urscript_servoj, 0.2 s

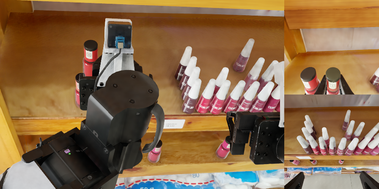R joints -18 51 65 -48 -16 -10, 276 -270 307, 84 2 -54, 1 -100 -1, 94. L joints -52 88 71 10 -52 -5, 375 -37 346, 100 0 -7, 0 -100 -1, 21. Camera 0 -7 704, 63 -15 -77, -10 -99 11
servoj([-0.3093, 0.8921, 1.1314, -0.8307, -0.2781, -0.1726]) # right
rq_move(1) # right
servoj([-0.9072, 1.5361, 1.2404, 0.1757, -0.9018, -0.0885]) # left
rq_move(198) # left

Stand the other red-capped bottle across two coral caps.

rq_move(0) # right
rq_move(209) # left
